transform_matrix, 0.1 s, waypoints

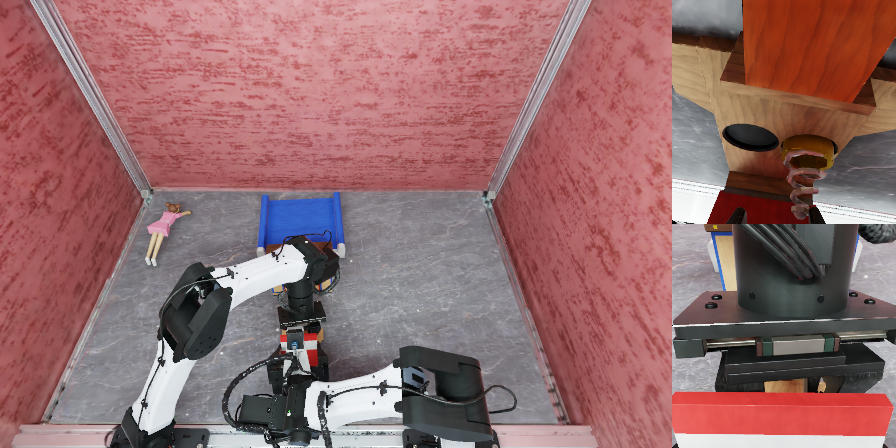R 172 15 104, 91 5 -42, 6 -100 0, 78. L 204 13 56, -47 -1 -88, 21 -97 -10, 31. Camera -126 -62 893, 64 0 -77, 0 -100 0
right matrix: 0.417 0.057 0.907 0.172 0.025 -0.998 0.051 0.015 0.908 0.002 -0.418 0.104; gripper: 0.078
left matrix: 0.858 0.211 -0.468 0.204 0.234 -0.972 -0.010 0.013 -0.457 -0.100 -0.884 0.056; gripper: 0.031

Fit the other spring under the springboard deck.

right matrix: 0.422 0.056 0.905 0.173 0.025 -0.998 0.050 0.016 0.906 0.002 -0.422 0.103; gripper: 0.075
left matrix: 0.876 0.199 -0.439 0.213 0.207 -0.978 -0.029 0.034 -0.435 -0.066 -0.898 0.108; gripper: 0.032
